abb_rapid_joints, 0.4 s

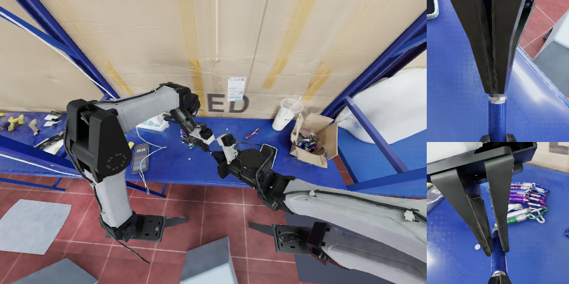R joints 52 87 32 35 0 13, 260 22 124, 58 73 -35, 70 -67 -23, 3. L joints -23 123 103 -84 43 110, 291 63 113, -44 -54 -72, -79 62 2, 12. Camera 56 1 550, 52 6 -85, 6 -100 -3
T_ROB_R: MoveAbsJ [51.5,86.5,31.7,35.1,0.2,13.3], vmax, fine, tool0;
T_ROB_R: g_MoveTo 3.0;
T_ROB_L: MoveAbsJ [-23.3,122.9,103.4,-84.4,42.9,110.1], vmax, fine, tool0;
T_ROB_L: g_MoveTo 11.9;

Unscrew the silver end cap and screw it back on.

T_ROB_R: MoveAbsJ [50.9,87.1,31.2,36.1,-1.2,73.4], vmax, fine, tool0;
T_ROB_R: g_MoveTo 0.0;
T_ROB_L: MoveAbsJ [-23.3,123.3,103.6,-84.6,43.2,110.4], vmax, fine, tool0;
T_ROB_L: g_MoveTo 0.0;
